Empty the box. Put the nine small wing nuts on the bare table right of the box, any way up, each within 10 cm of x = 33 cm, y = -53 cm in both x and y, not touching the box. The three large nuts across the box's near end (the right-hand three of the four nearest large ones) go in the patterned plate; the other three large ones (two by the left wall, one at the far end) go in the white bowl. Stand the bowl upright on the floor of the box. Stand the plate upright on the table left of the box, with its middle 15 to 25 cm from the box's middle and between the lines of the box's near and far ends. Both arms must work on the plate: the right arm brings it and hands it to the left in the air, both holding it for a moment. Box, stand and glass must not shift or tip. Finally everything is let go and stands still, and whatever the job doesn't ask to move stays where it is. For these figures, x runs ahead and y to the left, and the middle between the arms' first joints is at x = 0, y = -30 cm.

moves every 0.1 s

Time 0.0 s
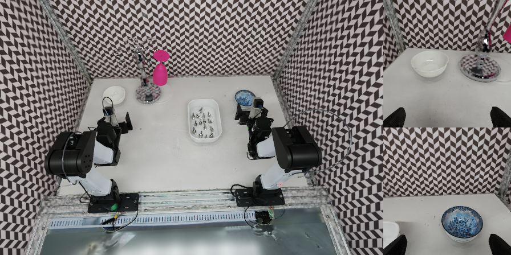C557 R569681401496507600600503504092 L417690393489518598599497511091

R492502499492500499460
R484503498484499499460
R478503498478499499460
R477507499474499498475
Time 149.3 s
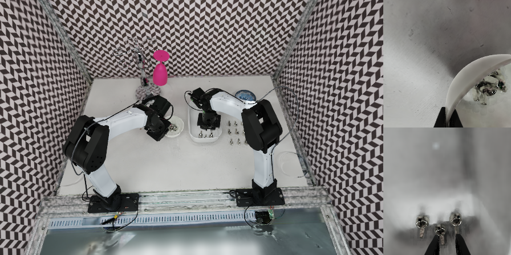C557 R525710380508600506599493485020 L472707374517596521560473575005

R511510501500503496500
R509507502500502497500
R509507501500502497500
R509507500499502497500
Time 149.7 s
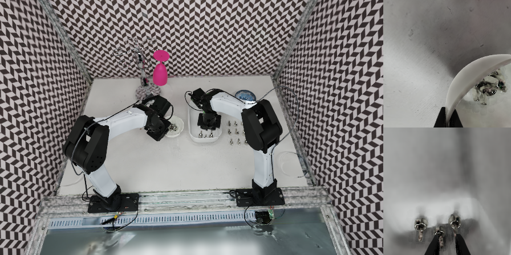C557 R525710380508599507598493484020 L472707374517596521560473575005

R509507500499502497500
R507506500499502497500
R505505499
R502505499
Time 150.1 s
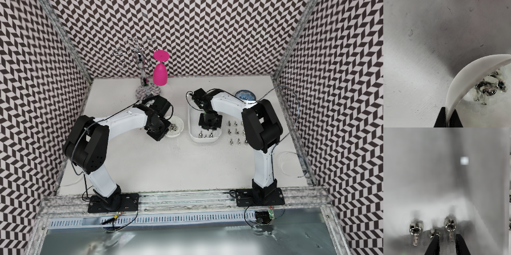C557 R527711381510599507598492482020 L472707374517596521560473575005

R501505498
R501504498
R500503498
R500502499
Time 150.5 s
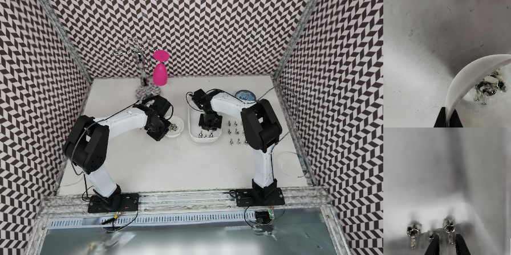C557 R527712380511599506598490482020 L472707374517596521560473575005

hold
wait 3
R501504500
R502508500
R503511501
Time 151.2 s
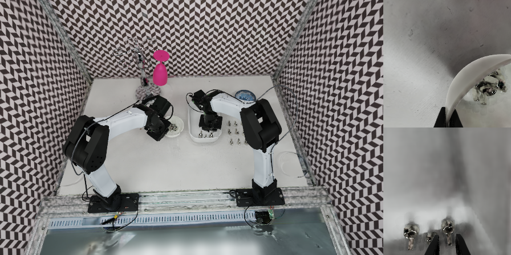C557 R528713380512599505598489482020 L472707374517596521560473575005

R503510503
R501509505
R500508505
R500509505
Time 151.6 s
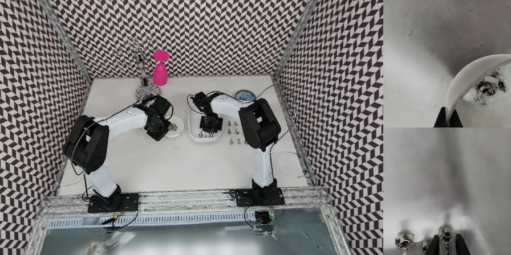C557 R529716380512599505598489481020 L472707374517596521560473575005

R500507505
R499504505
R499501504
R499500503
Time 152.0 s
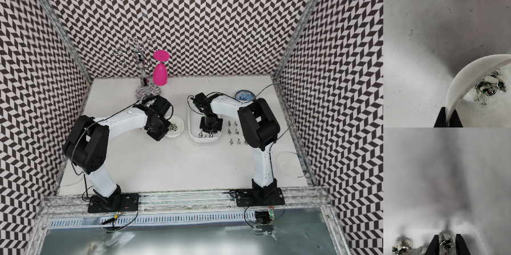C557 R529718380512599505598489481020 L472707374517596521560473575005

R499500503
R499500502
R499500502
R500500502500498501480
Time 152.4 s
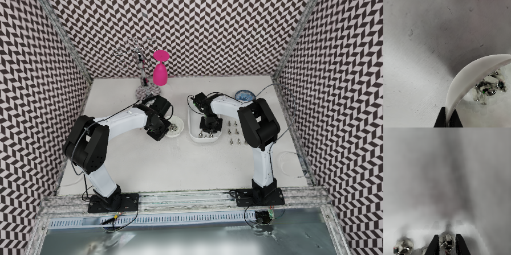C557 R529718381511599506598490482014 L472707374517596521560473575005

R500500501500499501480
R500500500500499500493
R500500500500500500494
R500500500500500500494
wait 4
R499482502
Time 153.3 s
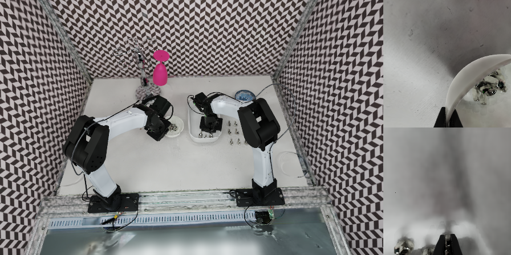C557 R529718381511599506598490483008 L472707374517596521560473575005

R498464503501500501494
R496441506502499501494
R494423508503498502495
R509422515503497502496
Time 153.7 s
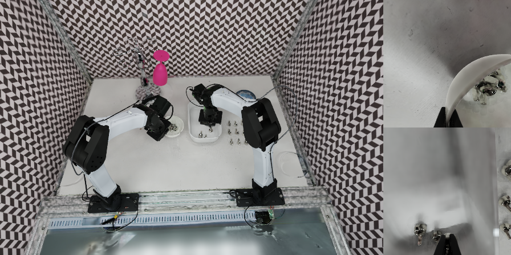C557 R526704385509599508598492483006 L472707374517596521560473575005

R525431519502497502496
R539456518
R541476517499497500496
R535488516499495501496
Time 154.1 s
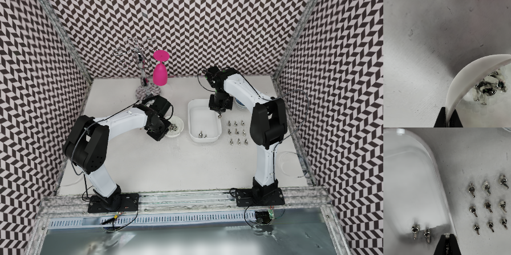C557 R539693395509599510598493481006 L472707374517596521560473575005

R520491512500494502496
R518491518501494502496
R520492523501494503496
R525494527502495503496
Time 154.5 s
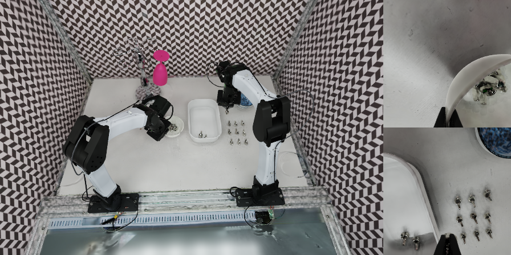C557 R547691401508599511599494484006 L472707374517596521560473575005

R521495521501496502496
R521495520501495502496
R520494524502495503496
R524494527502495503496
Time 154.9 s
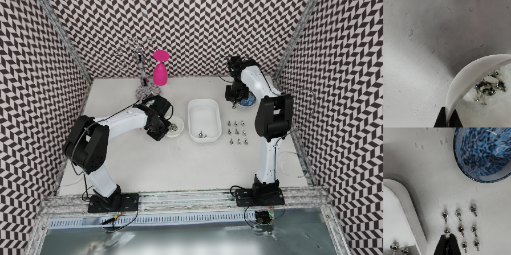C557 R557691409507599513599495486006 L472707374517596521560473575005

R520496521501496503496
R521496521501496502496
R520496521501495503496
R524495526502495503496
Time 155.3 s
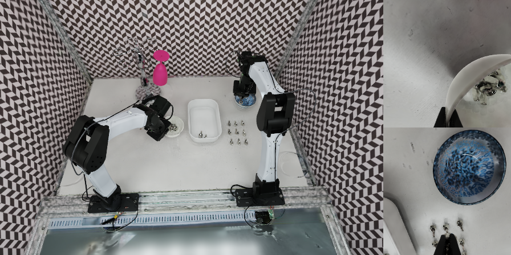C557 R565691416506599514599496486006 L472707374517596521560473575005

R518496520501495503496
R520502519501496502496
R518507520500495503496
R521511525501495503496
